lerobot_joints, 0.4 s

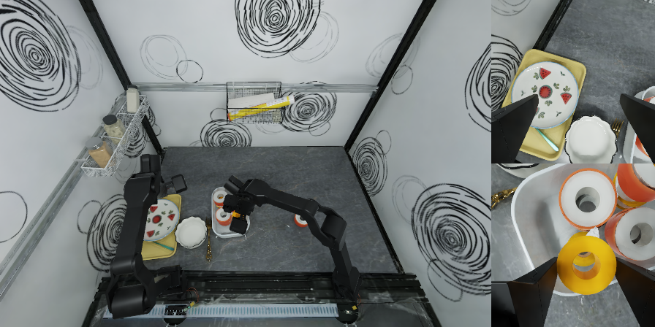R joints 55 120 100 -55 -6 -21, 255 81 99, 6 26 -96, 97 -24 0, 53. L joints 8 70 72 -61 -8 -14, 288 369 240, 48 21 -85, 41 -91 1, 85. Camera -123 58 896, 64 -1 -77, -1 -100 0
{"right_j1.pos": 54.6, "right_j2.pos": 119.8, "right_j3.pos": 99.6, "right_j4.pos": -55.2, "right_j5.pos": -5.8, "right_j6.pos": -21.1, "right_grip.pos": 62, "left_j1.pos": 7.8, "left_j2.pos": 70.2, "left_j3.pos": 72.1, "left_j4.pos": -61.3, "left_j5.pos": -8.3, "left_j6.pos": -14.2, "left_grip.pos": 99}

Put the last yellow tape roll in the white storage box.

{"right_j1.pos": 54.6, "right_j2.pos": 121.1, "right_j3.pos": 96.4, "right_j4.pos": -50.9, "right_j5.pos": -5.9, "right_j6.pos": -21.3, "right_grip.pos": 50, "left_j1.pos": 7.8, "left_j2.pos": 70.2, "left_j3.pos": 72.1, "left_j4.pos": -61.3, "left_j5.pos": -8.3, "left_j6.pos": -14.2, "left_grip.pos": 99}
